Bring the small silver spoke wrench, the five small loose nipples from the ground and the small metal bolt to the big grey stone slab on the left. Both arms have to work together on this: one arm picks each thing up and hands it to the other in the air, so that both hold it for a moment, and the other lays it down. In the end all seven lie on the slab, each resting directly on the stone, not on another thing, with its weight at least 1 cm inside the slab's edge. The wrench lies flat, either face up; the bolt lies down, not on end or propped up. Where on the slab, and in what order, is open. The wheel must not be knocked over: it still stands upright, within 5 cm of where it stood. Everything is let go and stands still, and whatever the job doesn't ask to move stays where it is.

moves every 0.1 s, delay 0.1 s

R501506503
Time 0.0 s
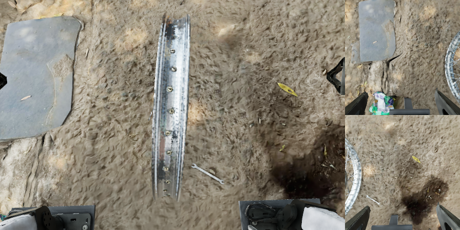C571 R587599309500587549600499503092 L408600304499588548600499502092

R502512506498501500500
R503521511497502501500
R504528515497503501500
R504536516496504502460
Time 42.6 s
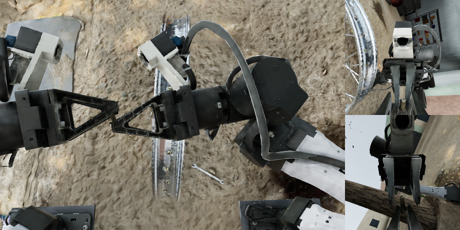C571 R480574275404486475479594528009 L481572280595516527523406474025

hold
L500499499500500500474
L500499499500500500474
L500500500500500500493
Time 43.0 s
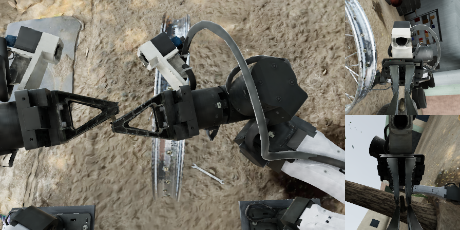C571 R480574275404486475480594528009 L481572280595516526523406474007

L499500500500500500494
L499500500500500500494
L499500500500500500494
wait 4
R500500500500500500530
R500500500500500500530
R500500500500500500521
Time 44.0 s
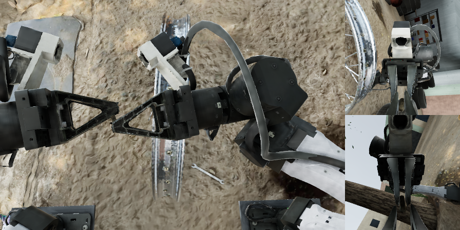C571 R480574275404486475479594527037 L481572280595516526523406474007

hold
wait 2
R505501502 L494502500
R510502503 L488503500500499501494
R520505506500501499500 L481511503499498503494
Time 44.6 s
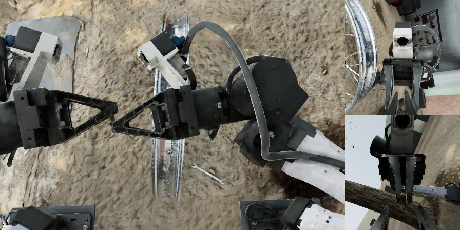C571 R480573274404485475478593528038 L479573281595517527524406476007

R528511508499502497500 L477517505498498505494
R532520510498503494500 L476523509498498505494
R532527510497504491500 L478526512499498505494
R531533509496505490500 L480529514498498505494
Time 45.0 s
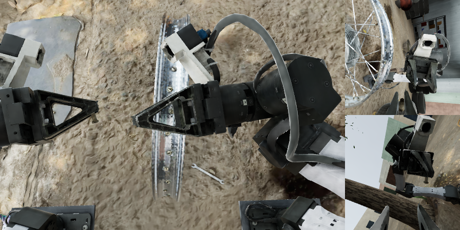C571 R490572276403487479481594530038 L470580284592524532530406485007

R531534509498506490500 L481532515497498505494
R529536509499506490500 L481532516496498505494
R528538509500506490500 L481534517495497505494
R526540510500507491500 L481533517496497505494
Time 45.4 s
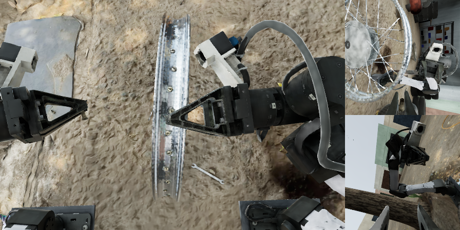C571 R501580279401497489494596528038 L462593290587533535536407498007

R525541510500507491500 L480534517495497505494
R523542511500507490500 L479532515496497505494
R522543512500507490500 L479533515495497505494
R521543513500507490500 L479534515495497505494
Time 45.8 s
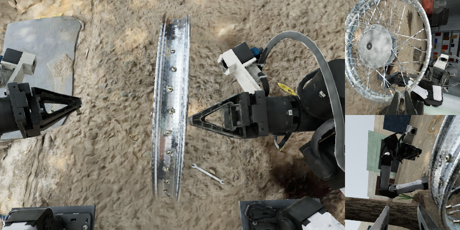C571 R508588282400506497505597526038 L455603294584540537540409508007

R520544513500507491500 L478534515495497506494
R519544513500506491500 L477535515494497506494
R519545513499506490500 L476536515494497507494
R519544513499506490500 L475537515493498508494
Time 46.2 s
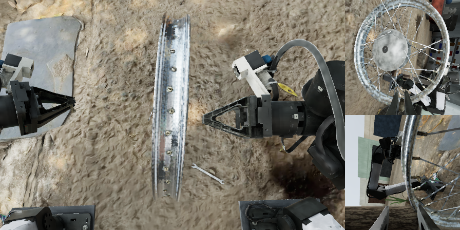C571 R514598285401516505516596522038 L448613299580547537543412519007

R519544514499506490500 L474537515493498508494
R519546515499506489500 L473537516493499509494
R520548517498507489500 L473535516494499509494
R520548517498507488500 L473533516495500510494
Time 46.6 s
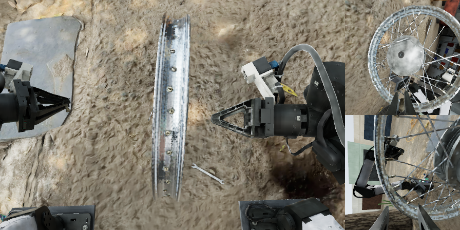C571 R521609290404526512528594519038 L439627304576557532547418532007

R521548515497506488500 L473531517495501510494
R521548514497506488500 L472529518496502511494
R521548514497505488500 L471529519496502511494
R522548512497504487500 L471530518496503511494
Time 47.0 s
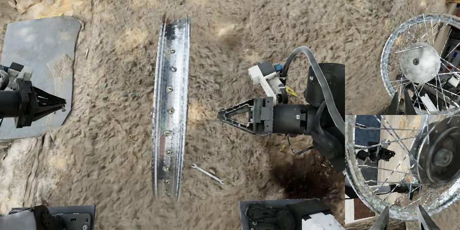C571 R526617294408535517538591516038 L432637308572564528553424538007

R523549511496504487500 L470531518496503511494
R523547511497503487500 L470532517496504511494
R523546509496503486500 L470532517496504511494
R524546508495502486500 L470532518496504511494
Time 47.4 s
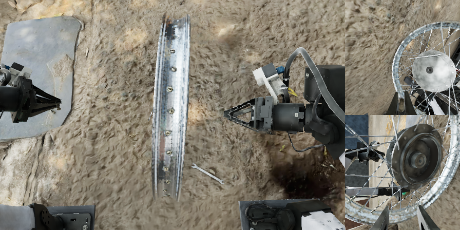C571 R533630298415549520551585510038 L423649313566572520560433543007

R525544508496502486500 L470533517496504511494
R525543509497501486500 L470533517496504511494
R525541508497500485500 L470534517497504511494
R525540508496500485500 L469535518497505511494
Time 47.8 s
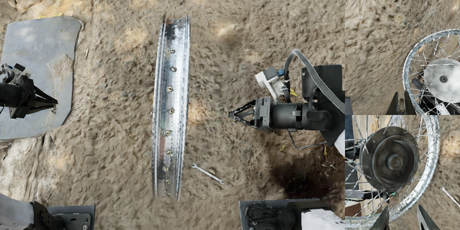C571 R539641301423561519563577505038 L415660316561578512566441546007

R526538509497499485500 L469535518498505511494
R527535511497499485500 L468536518498505512494
R527534511497498484500 L468536517498504512494
R527534510497498484500 L468536517498504512494
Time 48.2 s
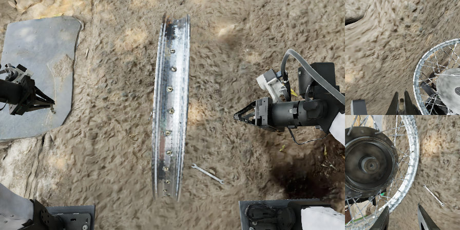C571 R546651305433573516574567504038 L407671321554584507573449545007

R528535509497498484500 L468536516498504512494
R529535509497498484500 L468536517498504512494
R529535509497497484500 L468537517498504512494
R529534510497497484500 L467537517499504512494
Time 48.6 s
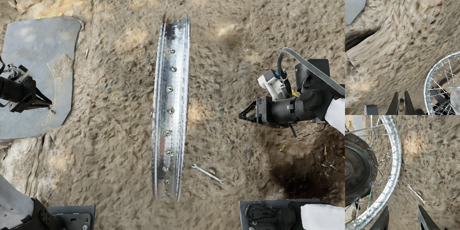C571 R553660308445583513583555504038 L399682325546588503579457545007

R530534510497497484500 L467537516499503512494
R530534510496497484500 L466536516499503513494
R531535509496497484500 L466536517499502513494
R531535508496496485500 L466536517499502513494
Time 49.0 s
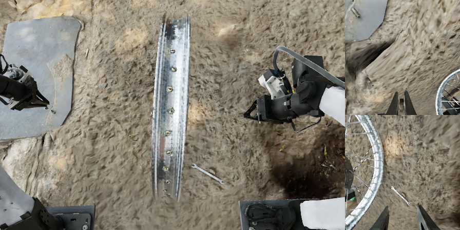C571 R560668312456589510590543506038 L392692329539592501583465544007

R531535507496496485500 L466536517499502513494
R531535506496496485500 L465536516499501513494
R530535506495496484500 L465536516500501513494
R530535505495497485500 L465536516500501513494
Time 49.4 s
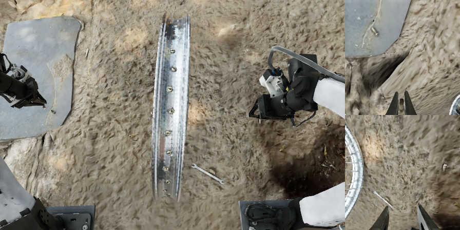C571 R567677316470595507595530509038 L383703334529596500586474543007

R531536504495497485500 L465536516500500513494
R530537502495497485500 L465536516501500514494
R530537500494497485500 L465536516501499514494
R528538498494497487500 L466536515500499514494
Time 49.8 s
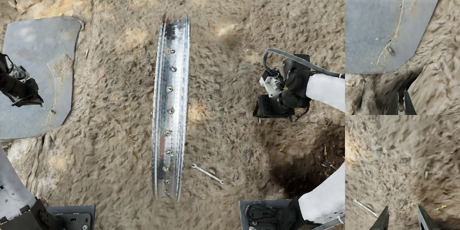C571 R574687319483598505598516512038 L374713340518598502589483543007

R527539497494497487500 L466536515501498513494
R525541495493497489500 L467537513501498513494
R522540493493498491500 L469536511501497512494
R517531491494498493500 L476527507500497510494
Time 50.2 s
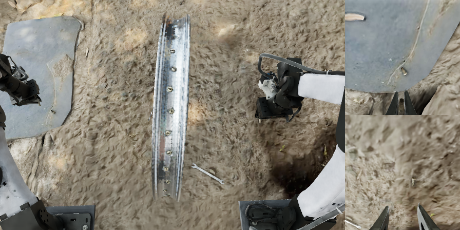C571 R580699322494600503599505515038 L365725345507600505590492543007

R513527490495499495500 L481525505500497508494
R511525491496499497500 L483523506501497508494
R509526488495500498500 L483523507501497507494
R508525486494500498500 L486522503500497506494
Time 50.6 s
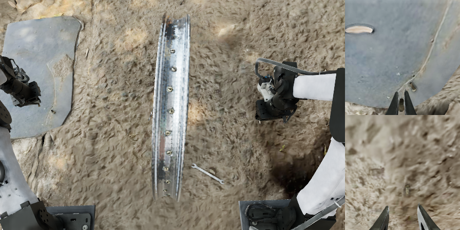C571 R581704322498600503599502516038 L362732346502600506590496544007

R507520486494500499500 L488517502500497505494
R507519486495500499500 L490515501500497505494
R506518488495500499500 L490513503501497504494
R506518487495501499500 L491514502500498504494
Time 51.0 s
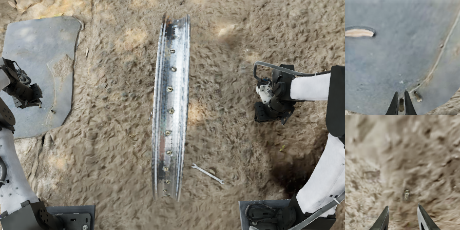C571 R582707323498600503599501516038 L361734347500600506590497544007

R506518486494501499500 L492515501500498504494
R506518487495501500500 L492515500500498504494
R505517487495501500500 L493514500500498503494
R505514487496500500500 L493510501500498503494
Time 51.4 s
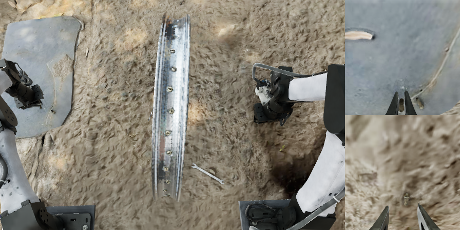C571 R582709322498600502599501516038 L361738346499600506590498544007

R505512487496501500500 L493508501500498503494
R505511486495501500500 L493506501500498503494
R505511485494501500500 L493506501500498503494
R505511485494501500500 L494506500500498503494
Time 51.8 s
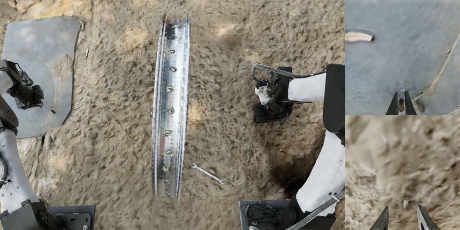C571 R582710322499600503599501516038 L360738347499600507590498544007

R505511485494501500500 L494507499500498503494
R504509487495500500500 L495506499500498502494
R502505491 L497504498
R501502494 L498501500
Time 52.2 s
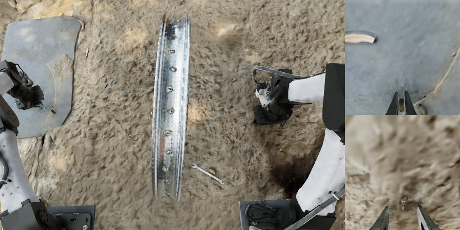C571 R583712321498600500599501515038 L359740346497600506589500545007

R500502495 L498499502
R500501496 L500499502
R500501497 L499499502
R500501497
